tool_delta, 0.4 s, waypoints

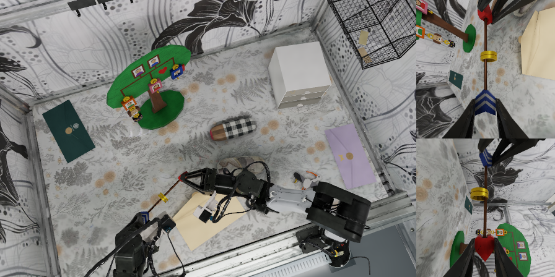R -63 936 154, -99 2 15, -1 -100 4, 32. L -182 923 35, -2 72 70, 58 58 -57, 31. Camera 1112, 0 96 28, 100 0 0

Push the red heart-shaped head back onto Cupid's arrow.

R503502499498503500468 L501499499501500500469
